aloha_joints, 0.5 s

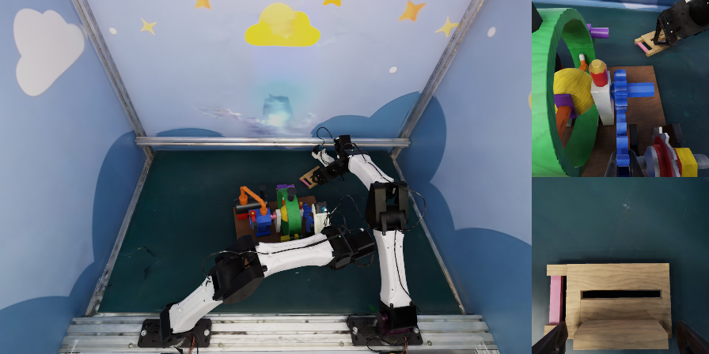R joints 7 143 122 -43 -16 -28, 579 -199 37, 40 31 -86, 61 -79 0, 87. L joints -71 131 113 -61 -54 -76, 277 -110 133, 82 14 -56, 17 -99 0, 8. Camera -132 60 879, 64 -2 -77, -1 -100 2
[-1.245, 2.281, 1.979, -1.060, -0.945, -1.321, 0.08, 0.113, 2.503, 2.136, -0.756, -0.271, -0.488, 0.91]

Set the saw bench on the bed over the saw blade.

[-1.239, 2.279, 1.969, -1.047, -0.942, -1.317, 0.00, 0.113, 2.503, 2.136, -0.756, -0.267, -0.487, 0.92]
